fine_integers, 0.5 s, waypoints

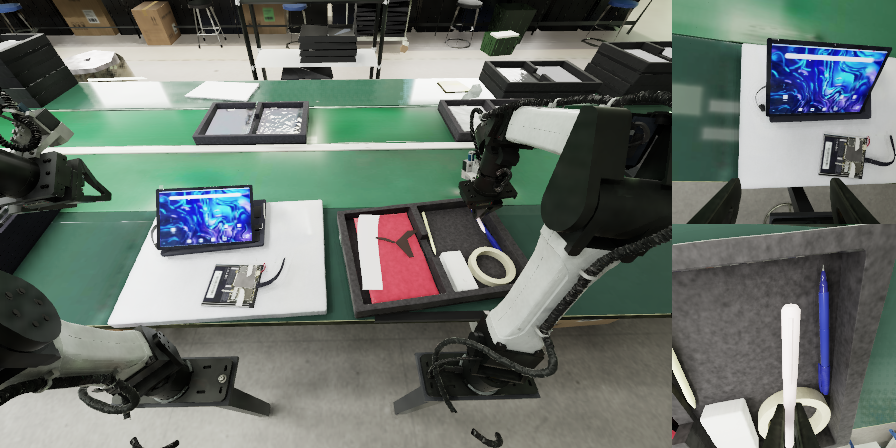R 332 -371 92, -2 -16 -99, 2 -99 16, 7. L 236 400 265, 44 -10 -89, 8 -99 15, 60. Camera -85 -16 588, 62 -1 -78, -2 -100 0
33188,-37133,9250,29771,296,-363,682,23642,39991,26453,29278,1672,6736,5956

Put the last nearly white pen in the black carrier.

34758,-39220,7423,29328,1129,101,0,23653,39995,26443,29277,1668,6735,5978
